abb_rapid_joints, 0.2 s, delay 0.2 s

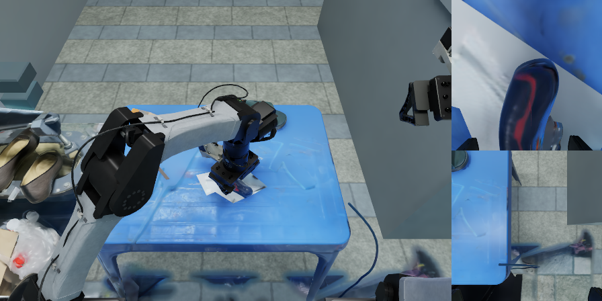R joints -12 77 98 -85 -5 -12, 272 -354 310, 45 0 -90, 1 -100 1, 92. L joints -47 135 110 -66 0 -96, 308 -21 21, -1 1 -100, 75 -66 -2, 66. Camera -85 -1 692, 59 0 -81, 0 -100 0
T_ROB_R: MoveAbsJ [-11.9,77.2,98.1,-84.8,-5.0,-11.9], vmax, fine, tool0;
T_ROB_R: g_MoveTo 92.2;
T_ROB_L: MoveAbsJ [-47.0,135.3,110.5,-66.1,0.2,-95.9], vmax, fine, tool0;
T_ROB_L: g_MoveTo 66.0;

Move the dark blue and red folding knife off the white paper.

T_ROB_L: MoveAbsJ [-46.9,135.3,110.5,-66.1,0.2,-95.9], vmax, fine, tool0;
T_ROB_L: g_MoveTo 51.9;
